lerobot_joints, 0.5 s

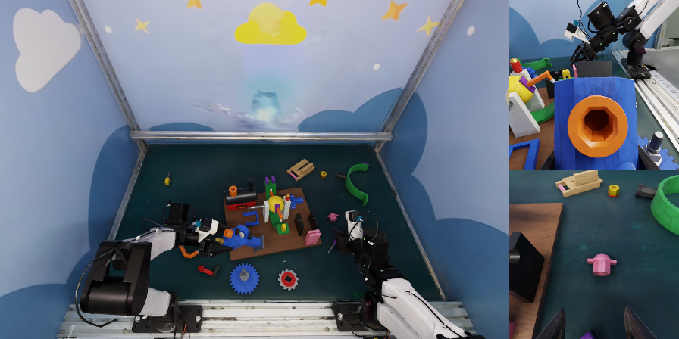R joints 5 45 4 9 -4 -2, 263 -270 65, 84 14 -52, 16 -99 -1, 49. L joints -3 82 28 -13 83 69, 200 123 130, -3 -99 -11, -100 3 -4, 57. Camera -132 60 879, 64 -2 -77, -1 -100 2
{"right_j1.pos": 4.5, "right_j2.pos": 45.4, "right_j3.pos": 4.1, "right_j4.pos": 9.0, "right_j5.pos": -4.2, "right_j6.pos": -2.2, "right_grip.pos": 51, "left_j1.pos": -2.9, "left_j2.pos": 82.5, "left_j3.pos": 28.1, "left_j4.pos": -13.2, "left_j5.pos": 83.4, "left_j6.pos": 69.2, "left_grip.pos": 60}

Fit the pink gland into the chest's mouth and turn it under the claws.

{"right_j1.pos": 3.6, "right_j2.pos": 60.9, "right_j3.pos": 2.9, "right_j4.pos": 27.5, "right_j5.pos": -3.5, "right_j6.pos": -1.6, "right_grip.pos": 52, "left_j1.pos": -2.9, "left_j2.pos": 82.5, "left_j3.pos": 28.1, "left_j4.pos": -13.2, "left_j5.pos": 83.4, "left_j6.pos": 69.2, "left_grip.pos": 47}
